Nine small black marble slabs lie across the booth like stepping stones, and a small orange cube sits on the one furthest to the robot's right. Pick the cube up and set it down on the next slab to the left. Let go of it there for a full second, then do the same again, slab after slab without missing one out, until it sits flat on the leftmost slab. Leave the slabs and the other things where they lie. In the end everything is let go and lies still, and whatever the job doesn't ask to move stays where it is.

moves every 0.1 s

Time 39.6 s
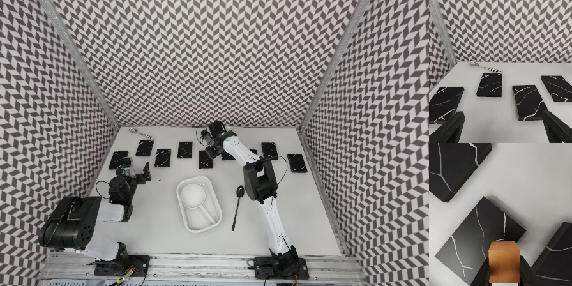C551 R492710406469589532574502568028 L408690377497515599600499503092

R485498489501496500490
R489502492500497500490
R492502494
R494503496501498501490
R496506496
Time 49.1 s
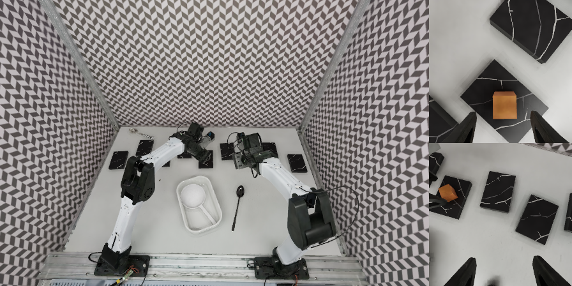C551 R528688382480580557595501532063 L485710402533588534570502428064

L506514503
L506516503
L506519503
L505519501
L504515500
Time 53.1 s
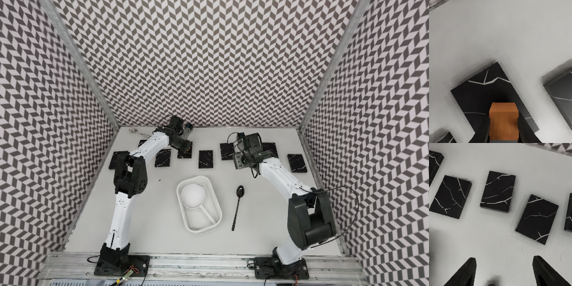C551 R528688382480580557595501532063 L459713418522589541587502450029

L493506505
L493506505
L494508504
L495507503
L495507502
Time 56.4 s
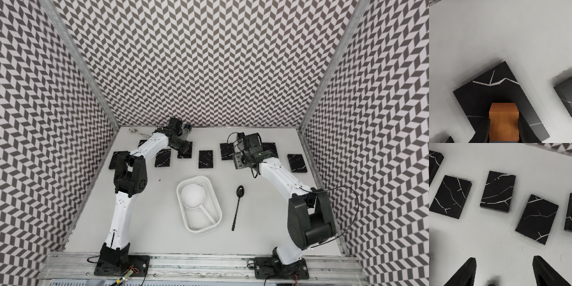C551 R528688382480580557595501532063 L457715419521588542588502452029

L500499500500500500473
L500499500500500500473
L500499500500500500473
L497490498500499500490
L493481497500498500490
L482474491500495500490
L470467486500493500490
L470466485501493500490
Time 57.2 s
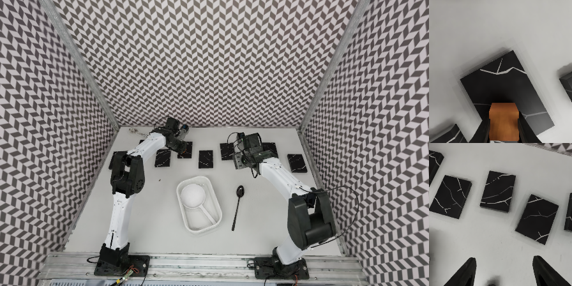C551 R528688382480580557595501532063 L451714417519590540590501456029

L468466486503492499490
L468471485504492499490
L472479485503494499490
L470484487504493499490
L471486491505493499490
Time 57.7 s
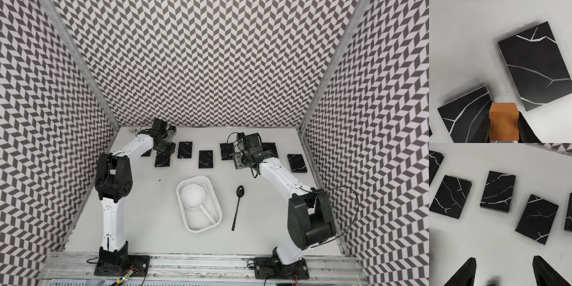C551 R528688382480580557595501532063 L438711410514591540594501465028

L474487491506494499490
L479488495506495499490
L484489498507496499490
L488489500507496499490
L491489500506497499490
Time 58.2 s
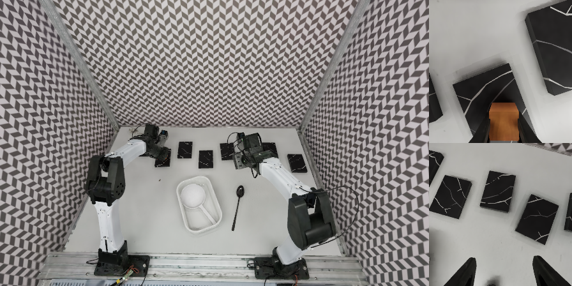C551 R528688382480580557595501532063 L429715406511591541596501472028

L494489502506497499490
L496489503506498499490
L497491502505498500490
L497494501504498500490
L497494500503498500490
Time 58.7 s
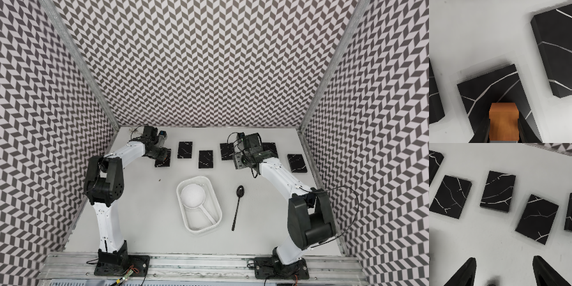C551 R528688382480580557595501532063 L428715407511589544596501474028

L497496499
L497498498
L497498497
L498498496
L498498496
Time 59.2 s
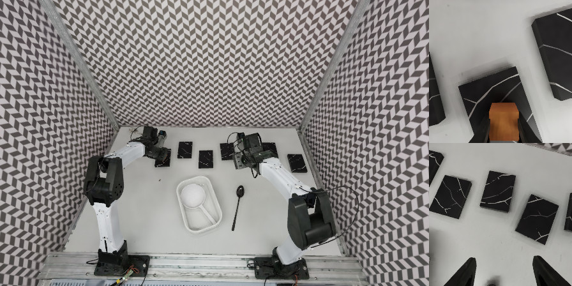C551 R528688382480580557595501532063 L428715408511588546597501474028

L498498496
L498498496
L498498496
L498498496
L498498496
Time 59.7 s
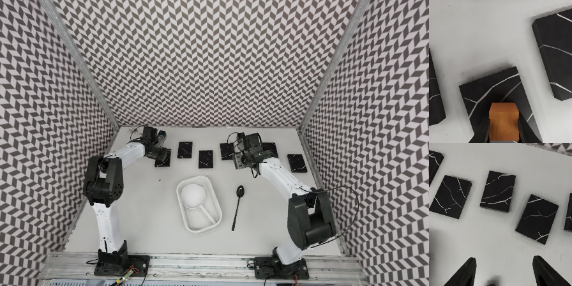C551 R528688382480580557595501532063 L427715407511588546597502475028

L498498496
L499498497
L499498498
L500498499
L501498499
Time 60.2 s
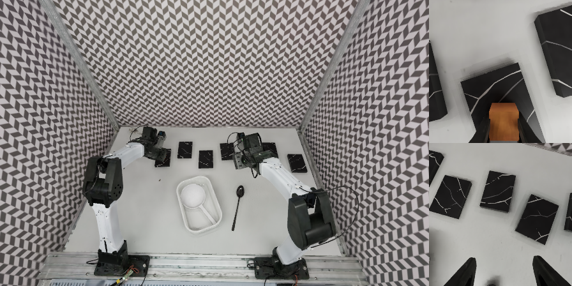C551 R528688382480580557595501532063 L427715407510588546597502475028

L501498500
L501498501
L501498501
L501498502
L501498502
L501498502
L501498502
L501498502
L501498502
L501498502
L500498502
L500498502
L500499501501500500527
L500500500500500500527
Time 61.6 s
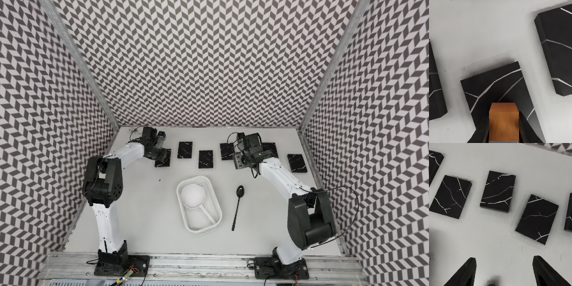C551 R528688382480580557595501532063 L427715406510589545597502475042

L500500500500500500523
hold
hold
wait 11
L500500501500500500460
L500500501500500500460
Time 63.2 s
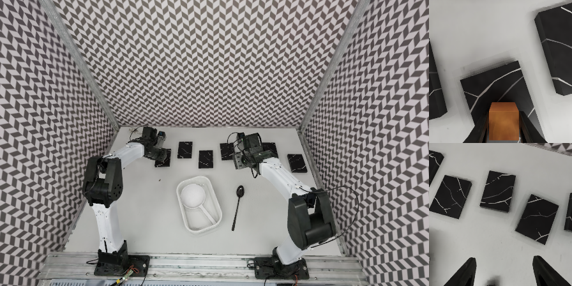C551 R528688382480580557595501532063 L427715406510589545597502475036

L500500501500500500464
L500500501500500500473
L500500501500500500473
L500500501500500500473
L496490502500499500490
L493481504500498500490
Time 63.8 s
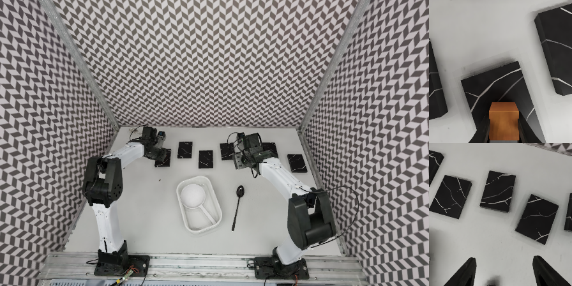C551 R528688382480580557595501532063 L426714406510589545597502475029

L482476511501495500490
L472475515500492500490
L473482511499492500490
L470493511497492500490
L469507510495492500490
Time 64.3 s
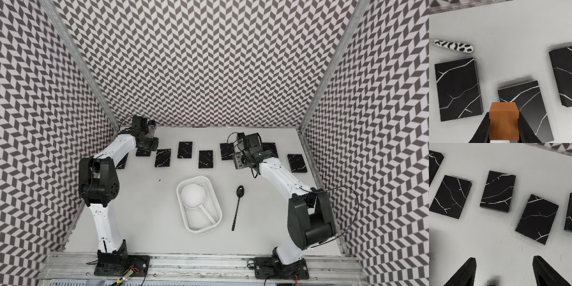C551 R528688382480580557595501532063 L418702414506586551599503483029

L472515509494493500490
L468524511493492500490
L468529510493492500490
L472528510494493499490
L477530507494493499490
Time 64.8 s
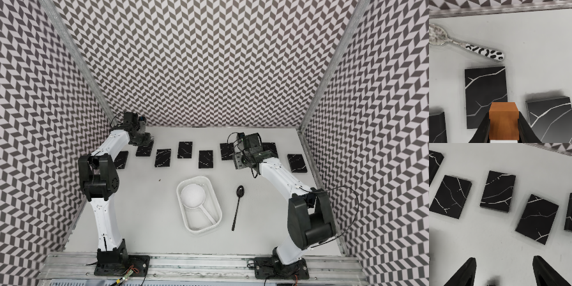C551 R528688382480580557595501532063 L404703421501586551600502494028

L483529506495494499490
L488529505495495499490
L490529504495496500490
L492528502496497500490
L493527501496497500490
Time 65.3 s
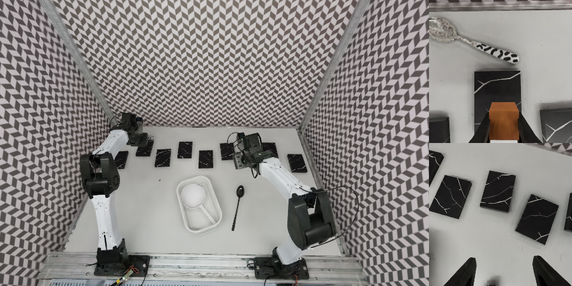C551 R528688382480580557595501532063 L399707424498587550600502499028

L495526501496497500490
L495528501497497500490
L496526502497498499490
L497525502
L497526500
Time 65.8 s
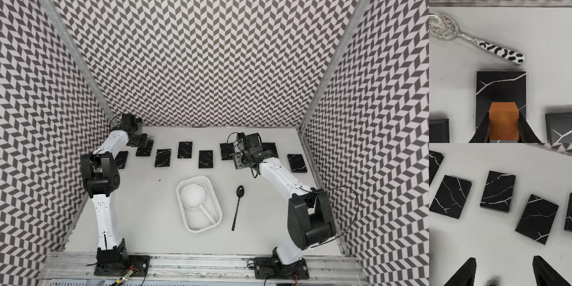C551 R528688382480580557595501532063 L398709424497587549600502502028

L498525500
L499524499497499500490
L500524498497499500490
L500524498496500499490
L500525497496500499490
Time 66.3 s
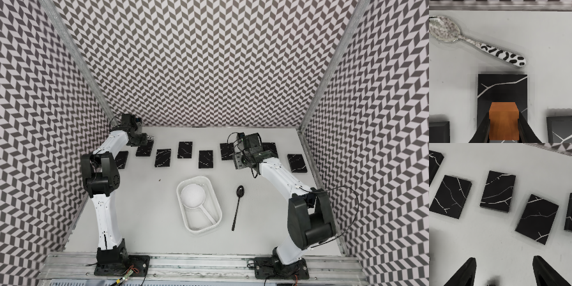C551 R528688382480580557595501532063 L398709425497586550600502502028

L500525496495500499490
L500522496496500500490
L500515496497500500490
L500506498
hold
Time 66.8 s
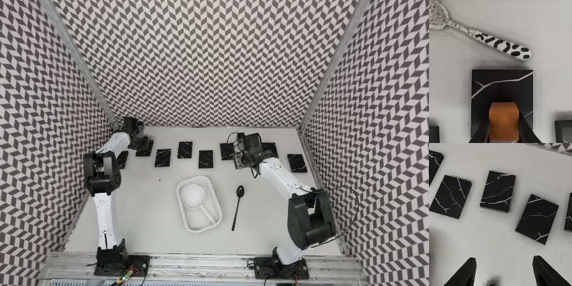C551 R528688382480580557595501532063 L398715424497588547600502502028

hold
hold
L500500500500500500527
L500500500500500500527
L500500500500500500523
hold
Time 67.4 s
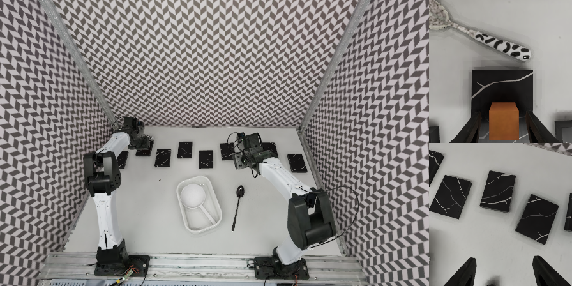C551 R528688382480580557595501532063 L398715424497588547600502502053

hold
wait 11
L500500500500500500460
L500500500500500500460
L500500500500500500464
L500500500500500500473
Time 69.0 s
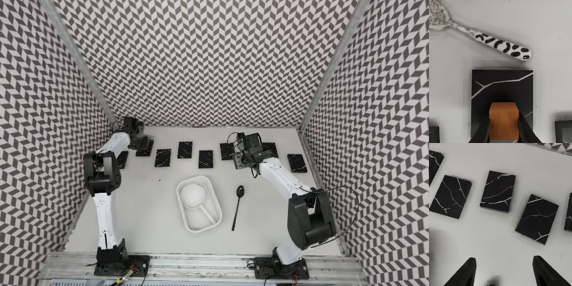C551 R528688382480580557595501532063 L398715424497588547600502502029

L500500500500500500473
L500500500500500500473
L496491497500499500490
L492481494500497500490
L481475487500494500490
L470469479500491500490
L468467477500490500490
L466467475502490501490
